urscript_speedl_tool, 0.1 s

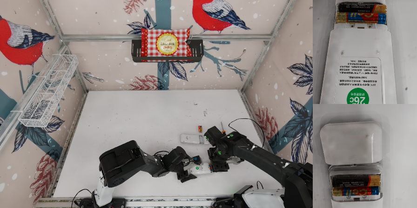R 282 818 296, -1 100 0, 4 0 -100, 57. L 187 869 290, 78 62 6, 9 -2 -100, 73. Camera 885, 0 77 64, 100 0 0

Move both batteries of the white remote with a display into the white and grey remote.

speedl(in_tool([0.000, 0.000, 0.000, 0.00, 0.00, 0.00]), a=5) # right
rq_move(95) # right
speedl(in_tool([0.003, 0.000, -0.001, 0.00, 0.00, 0.00]), a=5) # left
rq_move(57) # left
